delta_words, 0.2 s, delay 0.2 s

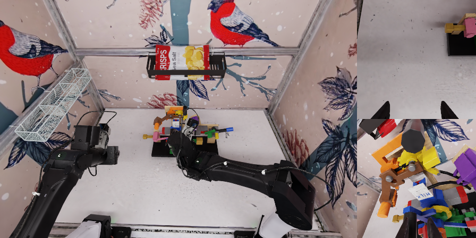R -19 564 469, -18 27 95, 85 53 0, 21. L -289 587 379, 1 80 60, 100 0 -2, 59. Camera 802, -1 72 70, 100 2 0

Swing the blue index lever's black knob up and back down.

R left 16 down 16 tipnear 1 cw 2 tipright 12 close 1 L up 2 near 1 tipaway 0 open 1
